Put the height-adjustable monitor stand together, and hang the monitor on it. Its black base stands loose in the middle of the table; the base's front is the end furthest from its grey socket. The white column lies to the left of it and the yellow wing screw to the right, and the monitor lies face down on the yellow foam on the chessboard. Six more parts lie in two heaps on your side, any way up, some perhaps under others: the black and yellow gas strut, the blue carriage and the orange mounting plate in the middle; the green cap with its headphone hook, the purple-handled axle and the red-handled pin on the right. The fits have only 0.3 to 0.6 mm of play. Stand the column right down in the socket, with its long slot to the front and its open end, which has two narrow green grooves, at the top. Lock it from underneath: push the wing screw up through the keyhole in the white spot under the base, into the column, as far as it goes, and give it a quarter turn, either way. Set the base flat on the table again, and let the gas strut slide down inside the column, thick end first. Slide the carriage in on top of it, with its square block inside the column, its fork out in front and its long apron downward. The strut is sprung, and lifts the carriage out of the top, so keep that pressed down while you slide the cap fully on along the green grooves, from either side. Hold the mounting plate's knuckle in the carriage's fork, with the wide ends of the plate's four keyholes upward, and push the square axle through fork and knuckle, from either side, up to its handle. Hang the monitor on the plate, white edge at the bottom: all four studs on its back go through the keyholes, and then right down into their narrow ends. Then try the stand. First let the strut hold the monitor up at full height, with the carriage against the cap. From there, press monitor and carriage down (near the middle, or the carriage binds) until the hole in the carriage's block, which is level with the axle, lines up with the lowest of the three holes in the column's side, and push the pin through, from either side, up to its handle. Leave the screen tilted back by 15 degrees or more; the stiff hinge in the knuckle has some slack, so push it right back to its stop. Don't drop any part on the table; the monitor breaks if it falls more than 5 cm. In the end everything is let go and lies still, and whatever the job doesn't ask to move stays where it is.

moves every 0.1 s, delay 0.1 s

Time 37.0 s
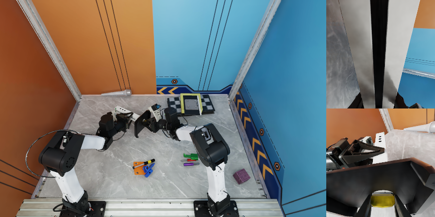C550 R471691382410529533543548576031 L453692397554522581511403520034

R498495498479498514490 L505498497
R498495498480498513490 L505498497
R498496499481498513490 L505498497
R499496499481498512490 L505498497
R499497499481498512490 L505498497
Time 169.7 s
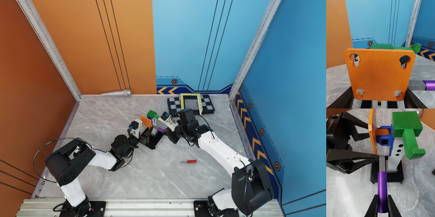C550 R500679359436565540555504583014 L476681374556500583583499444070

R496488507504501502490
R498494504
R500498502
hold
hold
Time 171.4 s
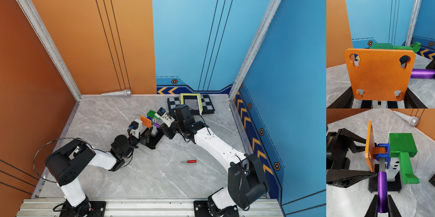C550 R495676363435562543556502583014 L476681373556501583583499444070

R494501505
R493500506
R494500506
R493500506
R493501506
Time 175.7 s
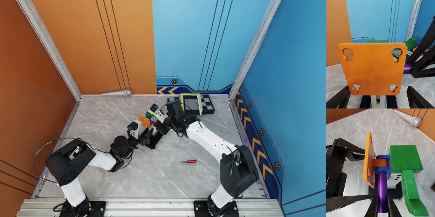C550 R488675368437565541556502583014 L475683372556502583583497444083

R495491503503498503490 L484511479495499504500
R501495500501499501514 L484495486492498507490
R506499497499500500500 L483483491487496510490
R511500492497500499508 L482470490483496512482
R520509483492501495500 L483471491480496515487
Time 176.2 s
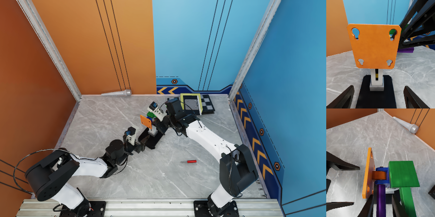C550 R486673369435562544555500583026 L472685364558514580581499442073

R529504479491502493500 L483481491476496518481
R536496476492502492500 L481492488472496521487
R546497472496506488500 L479494486471496521481
R552503470499509483500 L477490484472496521487
R557519467501512478500 L477484484473496520481
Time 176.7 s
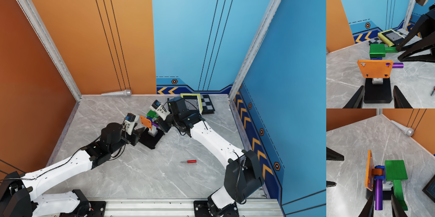C550 R489667368435560546556498583024 L470667361555537575581499441043

R561537467500515473500 L476480483475496519487
R560549470499516470500 L481486491484496513494
R558549473500516470500 L485496498492495507500
R557546478501517470500 L486506500496495504500
R557542481502517470500 L489502503498495502500
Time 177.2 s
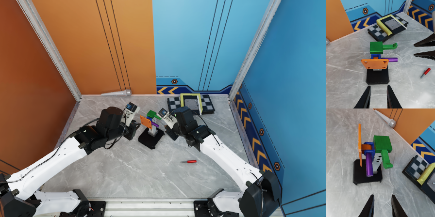C550 R504668360456563564565474571024 L468656357549560564580498440024

R554538486504517471505 L490498504500495501500
R553536489505517471505 L491497505501495501500
R552535493505517471500 L491495505501495501500
R550532496506517472500 L491495506501495501500
R548530499507517472500 L492495505501495500500
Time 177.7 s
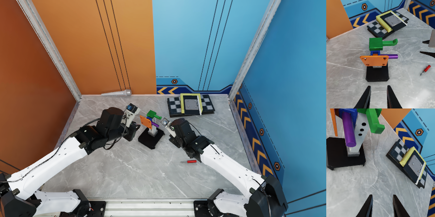C550 R514676359481563575567452557028 L468657356548562562580498440024

R546530501507516472500 L493493505502496500500
R544530506506516471500 L495493505502497500500
R542531509506517471500 L496494503502498500500
R540531512506517471505 L498496502
R540529513506517471505
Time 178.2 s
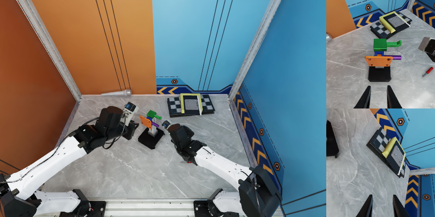C550 R523683365510551585560428536029 L466656358546561564582499443024

R538526516506517471500
R538523518507517471500
R536522521507518471500
R537521523507519471500
R535522526505518472500
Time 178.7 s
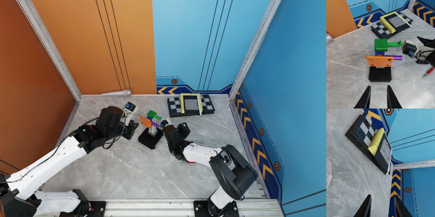C550 R527692376534534588543411517033 L466656358545561564582499443024

R532519528504518473500
R527508518503514480500
R524508518502513481505
R523511518501513481505
R522517520499513481500
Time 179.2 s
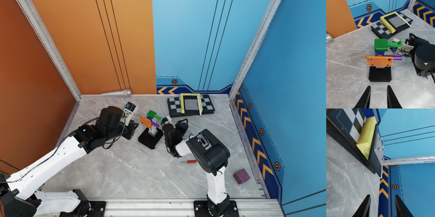C550 R531698389550515585525403503036 L466656358545561564582499443024

R522520516496512482500
R520514512495511484500
R518510511496510487500
R518513507494509488500
R518517504492508488500
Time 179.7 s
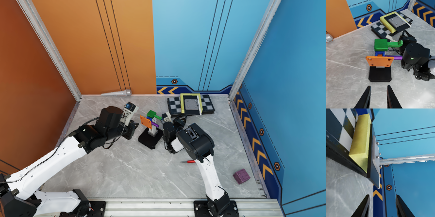C550 R532701398558504582514401495037 L466656358545561564582499443024

R518518502491508489500
R517518502491507490500
R517519502490507490500
R517520502490507490500
R517521502489507490500
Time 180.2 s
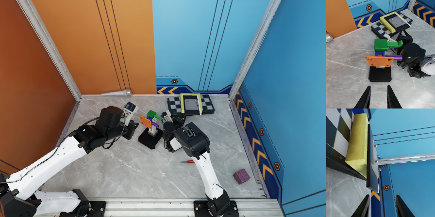C550 R532702402561499580510401491037 L466656358545561565582499443024

R516520499489506491500
R516519497489505492500
R516518495489505493500
R516519495488505493500
R516520495488505493500
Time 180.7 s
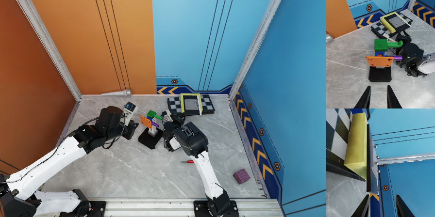C550 R532702404562496579508401489037 L466656358546561565582499443024

R516520495488505492500
R514519495488504493500
R510518495489503493500
R504515497491502495500
R501509499494501497500
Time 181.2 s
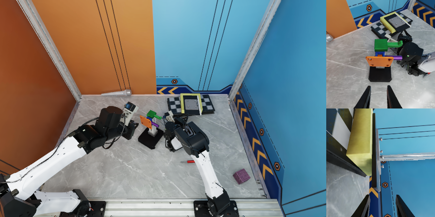C550 R536704403565498576504400494037 L466656358546561565582499443024

R500506500496500498500
R499503500
hold
hold
hold
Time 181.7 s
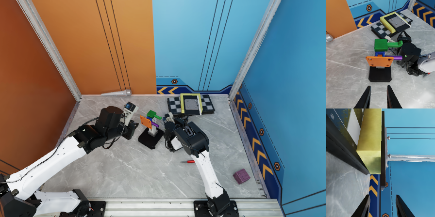C550 R537707403565501576500400500037 L466656358546561565582499443024

hold
R503499507501498501500
R507500514501497500500
R512499519501497500500
R513498521501497501500
R507495519502497501500
R503494517502497501494
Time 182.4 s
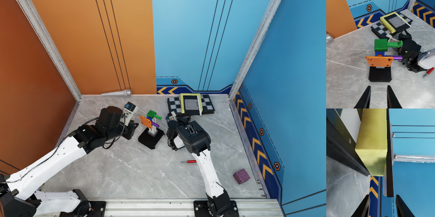C550 R541708405566501575500400501037 L466656358546561565582499443024

R501494515502497501494
R503496514502497501500
R504496513
R503496512
R502495512
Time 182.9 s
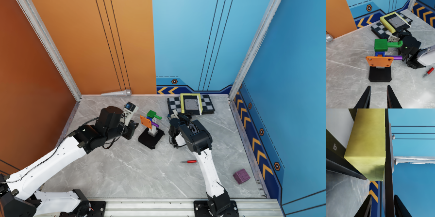C550 R544708409565501576501400501032 L466656358546561565582499443024

R502495512
R502495511
R501495509
R499496507
R497495507
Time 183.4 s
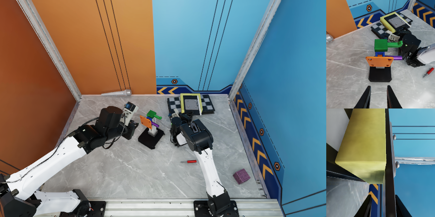C550 R546708411564501576501400501032 L466656358546561565582499443024

R497495506
R497495506
R498496505
R499497503
hold
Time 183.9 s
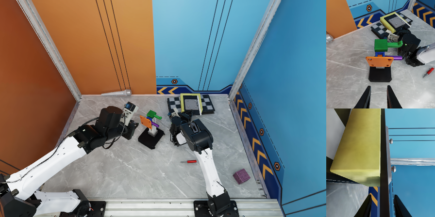C550 R545707413563500577501400499032 L466656358546561565582499443024

hold
hold
R500500500500501500468
R501500500500501500468
R501500500500501500487
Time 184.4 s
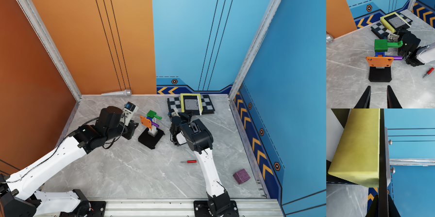C550 R545707413563500578502400499010 L466656358546561565582499443024

R500500500500500500493
R500500500500500500493
R500500500500500500493
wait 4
R500492500499500499493
R500484499498500499493
R500475499
R500467498499500500493
R502467483499499504493
R503468468500497508493
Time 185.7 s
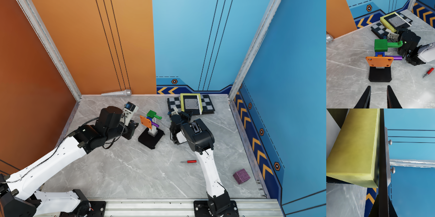C550 R545705413563503577500400503007 L466656358546561565582499443024

R502472470502498508493
R501476468503497510493
R498483465502496510493
R498488454499495510493
R496485468502497509493
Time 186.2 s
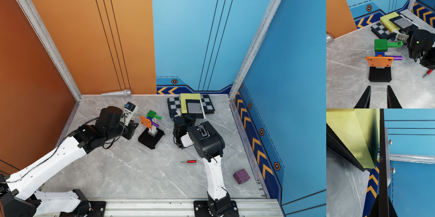C550 R548701401562511578506401509007 L466656358546561565582499443024

R496484468502497510493
R497487465500496510493
R499490454497496510493
R497489465499497509493
R497492464498497509493
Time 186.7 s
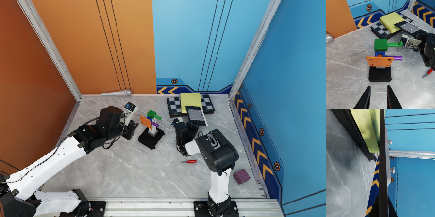C550 R549699385556521580515402515007 L466656358546561565582499443024

R498496460496497509493
R499496451494496509493
R499493462497497508493
R499494462497497509493
R500498458495497509493
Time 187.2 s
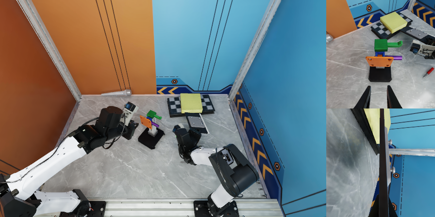C550 R548697372551531581523405522007 L466656358546561565582499443024

R499498450493497510493
R500497460495498509493
R500498459494498509493
R500501455493497510493
R498499449493496511493
